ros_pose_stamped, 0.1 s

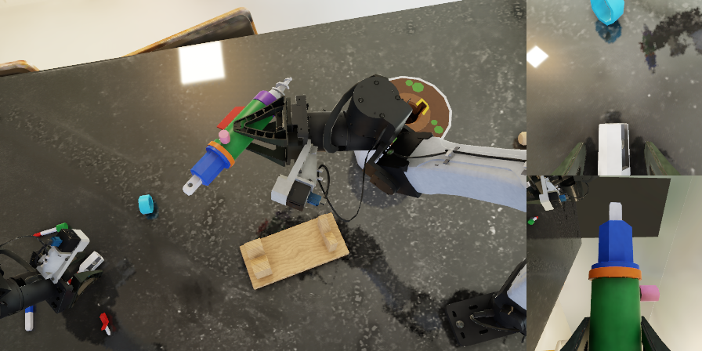R 316 11 279, 22 97 7, -1 -7 100, 40. L 266 360 18, 35 -57 -75, -84 -55 3, 52. Camera 5 8 844, 39 -2 -92, -24 -97 -8
right_pose: {position: {x: 0.3159, y: 0.0108, z: 0.2791}, orientation: {x: 0.076, y: 0.679, z: 0.726, w: 0.081}}
right_gripper: {position: 0.0396}
left_pose: {position: {x: 0.2662, y: 0.3599, z: 0.0180}, orientation: {x: 0.824, y: -0.441, z: 0.306, w: 0.181}}
left_gripper: {position: 0.0518}

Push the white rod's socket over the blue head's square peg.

right_pose: {position: {x: 0.3159, y: 0.0107, z: 0.2791}, orientation: {x: 0.076, y: 0.679, z: 0.726, w: 0.081}}
right_gripper: {position: 0.0000}
left_pose: {position: {x: 0.2674, y: 0.3612, z: 0.0165}, orientation: {x: 0.827, y: -0.437, z: 0.305, w: 0.178}}
left_gripper: {position: 0.0522}
